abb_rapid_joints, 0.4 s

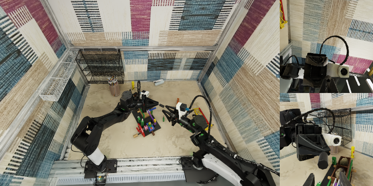R joints 27 47 18 35 -24 7, 249 -104 275, 63 77 9, 77 -63 -9, 37. L joints -33 94 55 43 59 -104, 285 -49 287, -2 -100 3, 20 2 98, 5. Camera -111 61 889, 62 -2 -78, -3 -100 0
T_ROB_R: MoveAbsJ [27.4,46.8,18.0,35.2,-23.6,7.0], vmax, fine, tool0;
T_ROB_R: g_MoveTo 36.9;
T_ROB_L: MoveAbsJ [-33.4,94.4,55.0,43.0,58.5,-103.9], vmax, fine, tool0;
T_ROB_L: g_MoveTo 5.1;

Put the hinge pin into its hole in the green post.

T_ROB_R: MoveAbsJ [29.5,50.9,20.8,39.0,-22.0,5.4], vmax, fine, tool0;
T_ROB_R: g_MoveTo 38.3;
T_ROB_L: g_MoveTo 0.0;
